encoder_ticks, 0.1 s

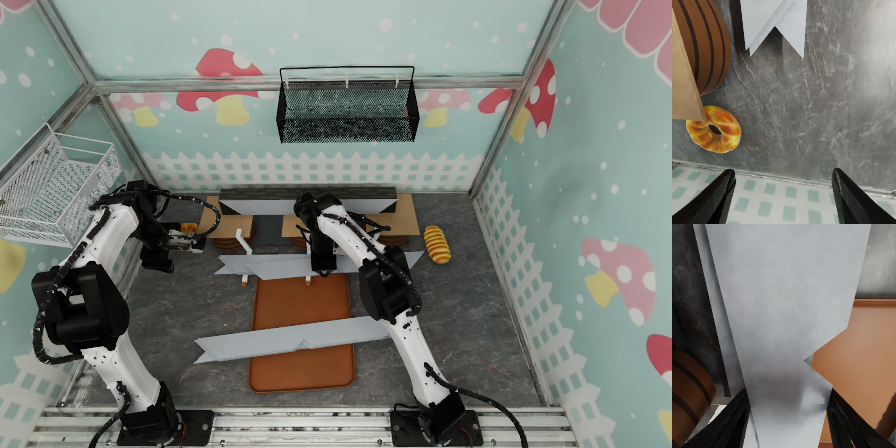R joints 32 141 133 -81 -1 117, 401 -42 62, -1 0 -100, -100 -9 1, 59. L joints 9 108 95 -67 2 100, 388 367 130, 16 0 -99, -99 -1 -16, 78. Camera -119 -75 894, 63 0 -78, 0 -100 0
2417,3654,3559,1128,2041,3385,59,2153,3277,3128,1282,2067,3189,78

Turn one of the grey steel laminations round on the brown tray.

2418,3656,3560,1125,2044,3386,56,2153,3277,3128,1282,2067,3189,78
